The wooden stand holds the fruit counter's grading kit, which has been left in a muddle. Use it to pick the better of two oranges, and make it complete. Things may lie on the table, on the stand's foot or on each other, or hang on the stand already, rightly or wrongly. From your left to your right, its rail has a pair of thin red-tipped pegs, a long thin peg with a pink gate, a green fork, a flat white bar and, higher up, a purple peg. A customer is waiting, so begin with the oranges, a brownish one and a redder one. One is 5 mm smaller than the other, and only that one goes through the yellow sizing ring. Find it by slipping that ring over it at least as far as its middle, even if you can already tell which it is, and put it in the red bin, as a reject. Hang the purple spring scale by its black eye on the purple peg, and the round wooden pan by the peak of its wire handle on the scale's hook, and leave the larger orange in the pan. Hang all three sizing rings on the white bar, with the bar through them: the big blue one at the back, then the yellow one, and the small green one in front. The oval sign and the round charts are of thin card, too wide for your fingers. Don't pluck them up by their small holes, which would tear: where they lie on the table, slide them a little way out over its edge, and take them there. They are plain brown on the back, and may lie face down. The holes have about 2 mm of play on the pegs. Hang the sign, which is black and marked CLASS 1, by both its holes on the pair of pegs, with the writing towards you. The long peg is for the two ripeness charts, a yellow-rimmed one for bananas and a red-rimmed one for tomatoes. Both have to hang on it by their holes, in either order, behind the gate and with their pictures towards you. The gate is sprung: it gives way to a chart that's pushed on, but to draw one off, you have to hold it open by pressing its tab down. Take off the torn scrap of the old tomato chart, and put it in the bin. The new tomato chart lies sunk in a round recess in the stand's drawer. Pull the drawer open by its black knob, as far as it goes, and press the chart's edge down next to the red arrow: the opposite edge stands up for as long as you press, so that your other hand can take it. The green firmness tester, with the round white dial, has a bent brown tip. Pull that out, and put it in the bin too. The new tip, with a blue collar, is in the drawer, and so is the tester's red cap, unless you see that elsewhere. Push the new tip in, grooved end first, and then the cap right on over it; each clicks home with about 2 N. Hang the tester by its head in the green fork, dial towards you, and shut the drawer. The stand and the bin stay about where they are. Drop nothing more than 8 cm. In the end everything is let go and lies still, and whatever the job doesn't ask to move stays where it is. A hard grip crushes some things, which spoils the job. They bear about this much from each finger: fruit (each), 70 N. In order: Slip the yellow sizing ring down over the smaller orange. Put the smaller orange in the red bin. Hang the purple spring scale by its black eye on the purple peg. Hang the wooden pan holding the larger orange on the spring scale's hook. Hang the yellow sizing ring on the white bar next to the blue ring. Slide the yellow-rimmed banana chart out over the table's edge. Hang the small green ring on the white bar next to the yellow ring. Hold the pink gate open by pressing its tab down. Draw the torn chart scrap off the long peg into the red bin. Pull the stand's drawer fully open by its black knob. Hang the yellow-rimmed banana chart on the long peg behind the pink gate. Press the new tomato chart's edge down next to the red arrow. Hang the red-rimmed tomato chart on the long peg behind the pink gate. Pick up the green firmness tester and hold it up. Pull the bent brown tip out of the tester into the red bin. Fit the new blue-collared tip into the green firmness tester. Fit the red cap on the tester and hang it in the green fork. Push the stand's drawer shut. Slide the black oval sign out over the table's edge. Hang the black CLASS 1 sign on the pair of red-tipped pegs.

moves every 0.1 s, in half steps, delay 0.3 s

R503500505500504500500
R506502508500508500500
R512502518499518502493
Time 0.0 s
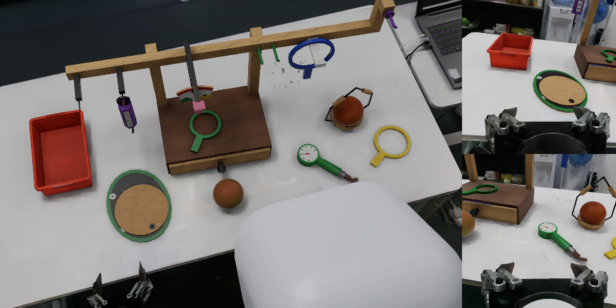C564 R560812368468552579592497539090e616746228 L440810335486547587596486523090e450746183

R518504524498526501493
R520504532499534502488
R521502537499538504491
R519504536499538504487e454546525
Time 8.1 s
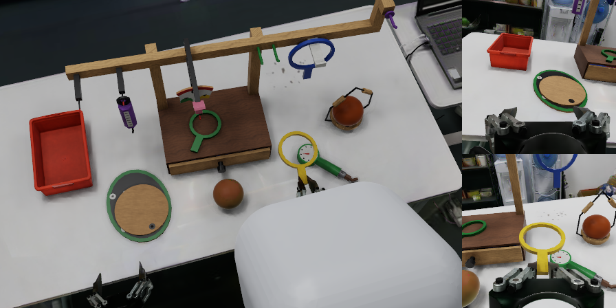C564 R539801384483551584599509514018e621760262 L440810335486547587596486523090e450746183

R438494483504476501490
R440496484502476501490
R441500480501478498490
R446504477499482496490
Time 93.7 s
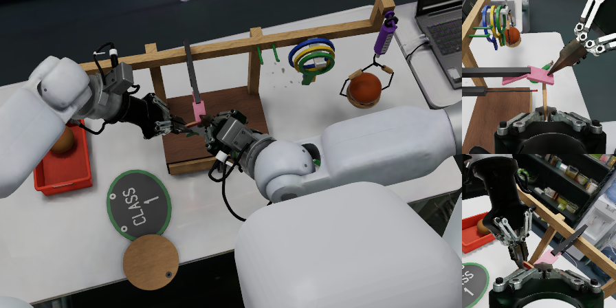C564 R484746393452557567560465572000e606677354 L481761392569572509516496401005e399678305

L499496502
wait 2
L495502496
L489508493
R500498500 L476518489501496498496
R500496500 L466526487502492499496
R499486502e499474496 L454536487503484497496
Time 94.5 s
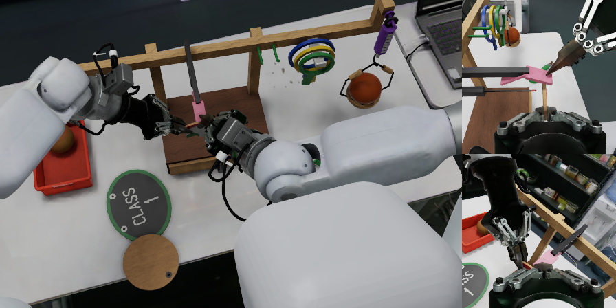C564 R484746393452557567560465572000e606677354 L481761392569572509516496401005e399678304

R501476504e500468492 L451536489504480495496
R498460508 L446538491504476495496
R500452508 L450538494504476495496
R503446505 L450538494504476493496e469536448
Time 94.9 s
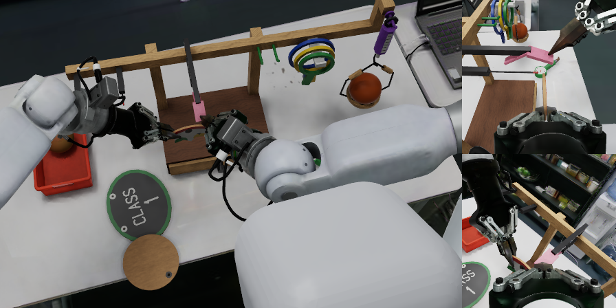C564 R484745393452558566560466573000e606675354 L473766391569570517525499403005e393681297

R506444500 L450538494504476493496e471540446
R511458489501502504514e516468480 L449536496504476493496
R516468486498504506505e518470478 L451534497504476493496
R520498489496506507500 L449536498504476493496
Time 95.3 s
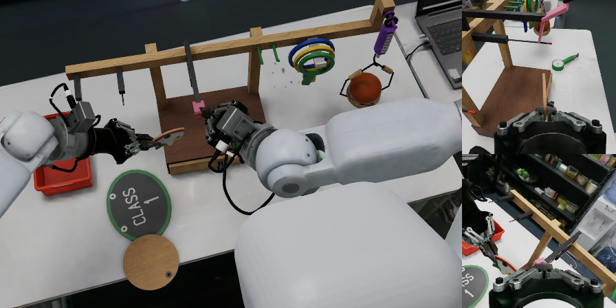C564 R485738393453558566559466573000e607670352 L462773391567567532542501409005e387686287

R517516492492508512500 L449538496504476493496
R516544496488510515505 L449538496504476493496
R512556501485512517507 L448540494504474495496
R514564504483514516508 L447540496505474495496
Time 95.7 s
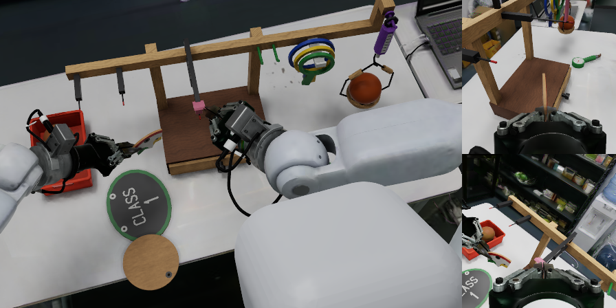C564 R488734390452558566563471572001e611667349 L451779391563562547558503418005e383692278

R513562506485514517506 L450540494504476493496
R512562508485514517505 L448540494502478494496e494528469
R513566506485514517500e516560500 L445538497501478496496e497528474
R514564508485514517505e519562497 L445530506498482499496
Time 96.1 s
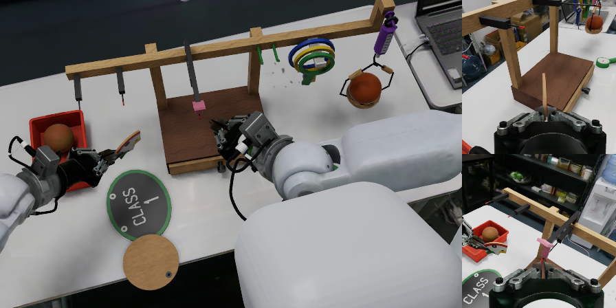C564 R490746389450559564571486569006e613675349 L440786392556557560572503431005e381695271

R513564506483514516500 L444528509493486502496
R512560508485514517506 L439522518490490506496
R512562508485514517500 L440522521488494507496
R516566509485514517505 L442516523485496508496
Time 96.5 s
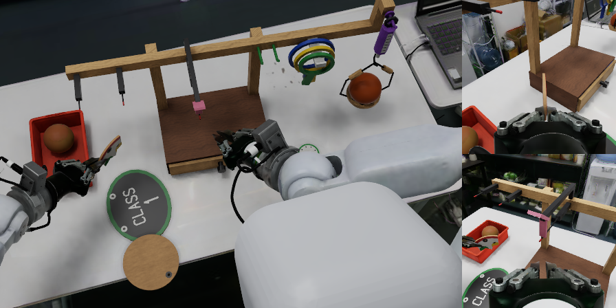C564 R492759389449560561578503562011e616686350 L429793392548557567581502441005e381699267

R516562509485514517500e518552486 L439514525485496508496
R516564509486514515505e517554484 L439512525487496509496
R514562510485514517500 L437516524487496511496
R514562508485514517506 L442520521487496509496e510510532
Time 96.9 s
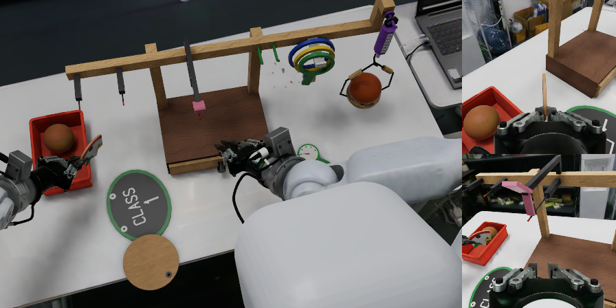C564 R493770390446560560581518555016e618693349 L419797395543564564583500444005e381699271

R518564511485516517500 L447522521488496507496e512514532
R516564509486514515506 L461534514491496504496
R518564509486514515500 L474544512495498505496
R516562511485514517505e510546480 L489556503
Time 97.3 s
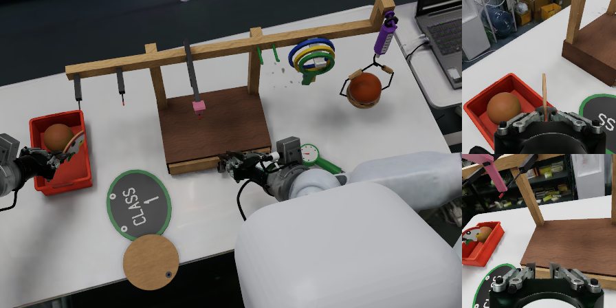C564 R495784390444560557583536543022e620703346 L406801399536574557585500447005e383700278

R518564511485514517500e510548480 L498562499
R513538512492510508500 L499542496
R513532512492510506500 L499532496
R508530510493510511500 L499528502
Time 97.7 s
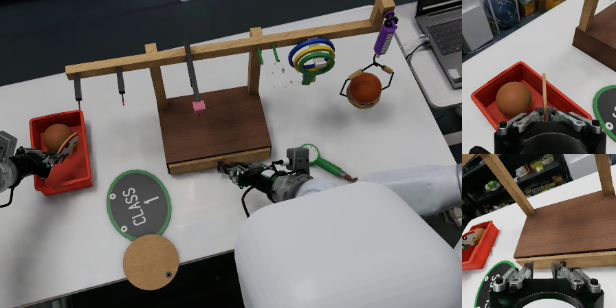C564 R497797390441559555580550531028e621711344 L401809402534576555585500448005e386703283

R511538507492508508500 L502532499
R505524505495504505500 L502520499
R504516509498504506506 L500512500
R502516507496504505506 L500508500
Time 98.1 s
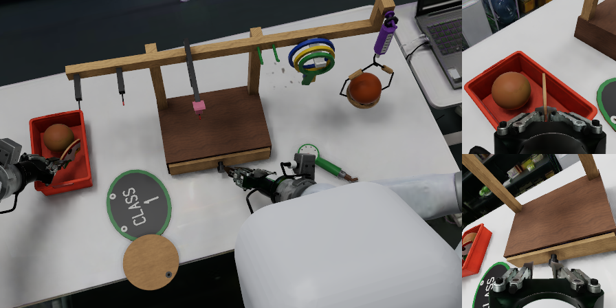C564 R499805391441559555579558522029e622715342 L401816401534577555585500448005e387707285

R505518505497504503505 L502508501
R502512507499504504500e503518490 L502506501
R503512505497504503500e503518490 L502506501
R503512505496504505500 L502506501e501512496
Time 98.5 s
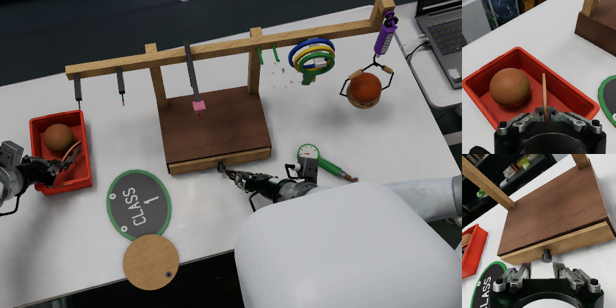C564 R500809391440559554577561518034e622718341 L401818401533577555585500448005e388708286

R504512509497504503500 L502506499
R506510508 L502504499
R500500506 L499502498498500499518
R498498506 L500502500498500499518
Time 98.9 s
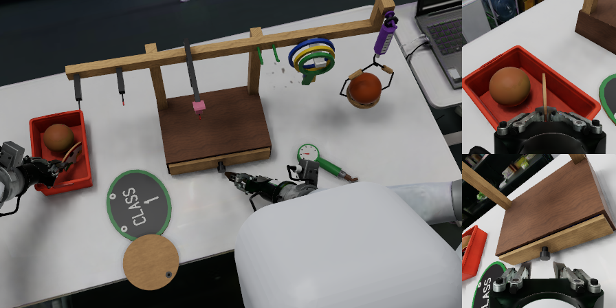C564 R500812391440559554575564515035e622721340 L401819401533577555585500448005e388709286

R498498506 L499500502500500500514
R500496506
R501498502
hold
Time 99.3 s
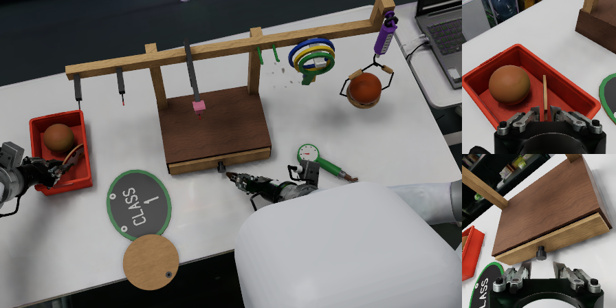C564 R500813391440559554576564514035e622721340 L401820401534577554585500448019e388710286

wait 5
R496504505 L501490498
R491508510 L499482498
R481516516 L495458495
R474522518 L491440493
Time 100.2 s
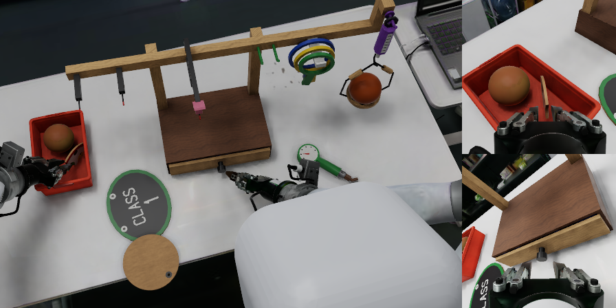C564 R500813392440559554576564514035e621721340 L401819401534577554585499448021e388709286

R474524520 L491426493
R476522520 L496424493
R484514512 L499450496
R489510509 L504456486501496502500e488488461
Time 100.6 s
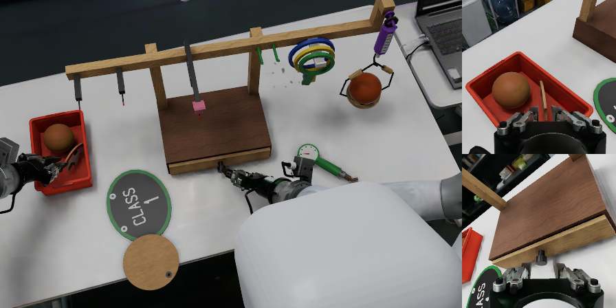C564 R497816395440559555576564514035e618724342 L401811399534577554585499448021e386705282

R487512509 L505454472499492504500
R486510506 L516452463501490504500
R491506504 L522462456502486507500
R494502500 L531470446500486506500
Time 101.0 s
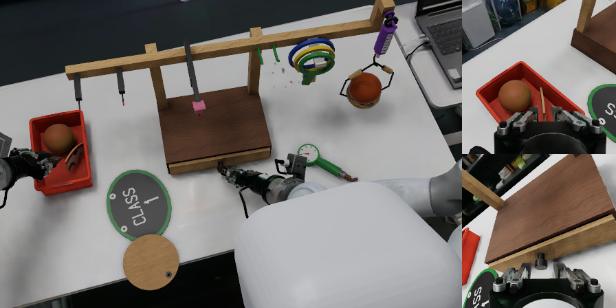C564 R494819398440559555576564514035e615726343 L400801397531578555587501450021e383701275

R496502499 L534472443500486508500
R496500499 L534470445500484508500
R496500499 L536472444500484508500
R496500499 L534476445502486509500
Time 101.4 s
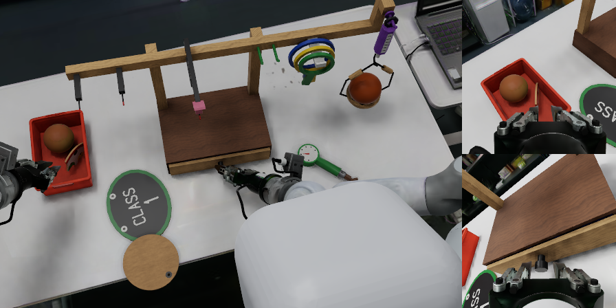C564 R493820399440559555576564514035e613727344 L403795388520579558592506460021e380697262

L536478446504488509500
L537492448509494513500
L543506448512500516500
R498500499499500502464 L546524444516506519500
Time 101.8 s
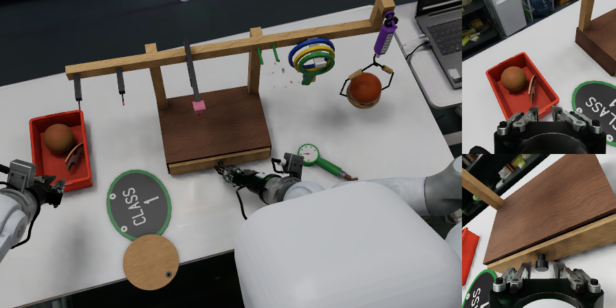C564 R493820399440559555576564514035e613727344 L407790377507579560595513472021e379696251

R498500499499500502464 L548532447521510520500
R501502498500500500476 L549540443521510520500
R501500498500500500480 L549542441519510520500
R501500498500500500480 L549542443519510520500
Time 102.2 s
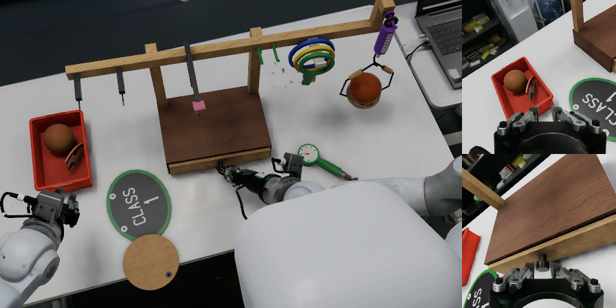C564 R493820399440558554575564514025e613727344 L413789371497572569593527475021e379696244

R501500498500500500480 L548542445519510520500
L549546443518510519500
L548544445518510519500
L546544446519508520505
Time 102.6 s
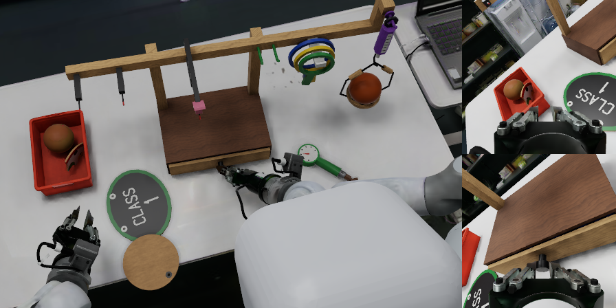C564 R493820399440558554575564514021e613727344 L422794361491555583584550476021e379700245

L543544448521508522505
L544546446519510522500e518576532
L541546447519510522500e524580519
L537544448521508522500
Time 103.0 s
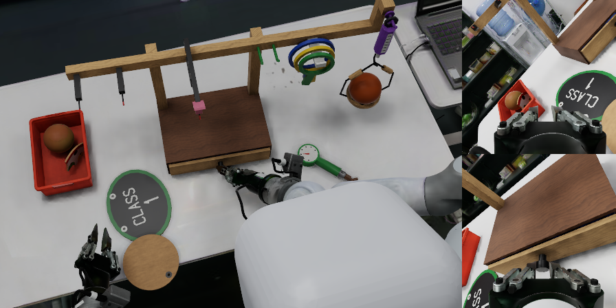C564 R493820399440558555575564514021e613727344 L431799353489537592573566482023e380709253

L539540450521510522500
L540542451520510524500e536582491
L539540450520508524500e538582473
L534540451522506525500
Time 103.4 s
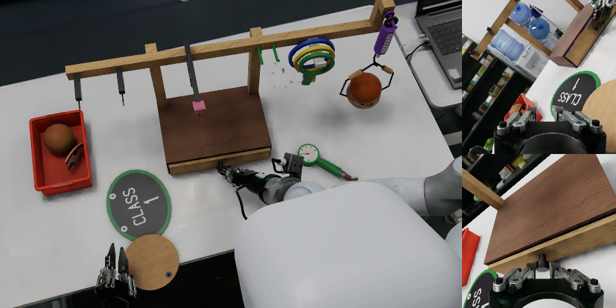C564 R493820399440558555575564514021e613727344 L439805344491519598560579490025e385725258

L536536454522508525500
L530538452522506525500
L527536454523506523500
L525538455520504524500
